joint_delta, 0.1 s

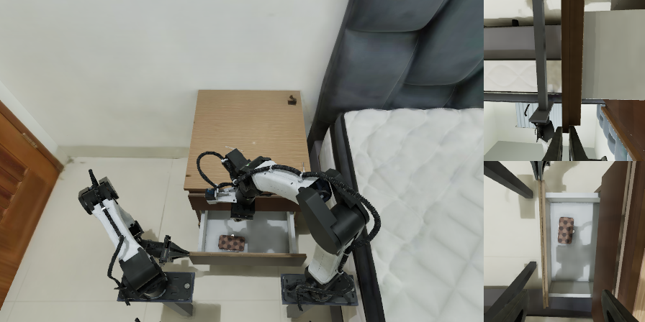R joints 41 98 60 -43 -11 -49, 227 5 525, -1 25 -97, 100 0 -1, 70. L joints 39 179 73 -53 45 -16, 149 199 285, -6 -96 -26, 100 -6 0, 7. Camera -157 -20 1374, 56 1 -83, 2 -100 0

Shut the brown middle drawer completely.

R500500500500500501499 L420494595443590444493
